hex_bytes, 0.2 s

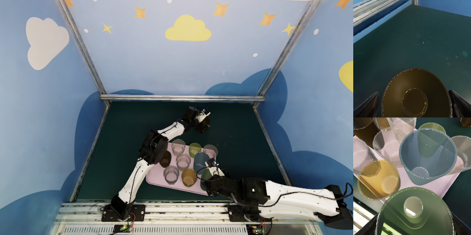R 173 741 241, -32 77 56, 87 0 50, 82. L 202 814 631, 74 51 44, 51 1 -86, 94. Camera 879, 1 77 64, 100 -2 0

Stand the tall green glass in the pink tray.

80080080080080080048A8027FA8018008008000D5
